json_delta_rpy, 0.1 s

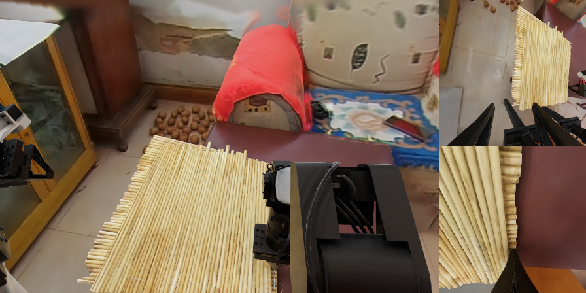R 263 -143 25, -1 -1 -100, 2 -100 1, 0. L 247 337 217, 47 -24 -85, 11 -94 32, 61. Camera -97 -87 631, 76 14 -63, 18 -98 0

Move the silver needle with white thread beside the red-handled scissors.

{"right": {"position": {"x": 4.5, "y": -3.7, "z": 2.0}, "rotation": {"roll": -0.1, "pitch": -0.1, "yaw": -1.8}, "grip": 0.00}, "left": {"position": {"x": -2.8, "y": -1.5, "z": -10.2}, "rotation": {"roll": -2.5, "pitch": -0.5, "yaw": 0.9}}}
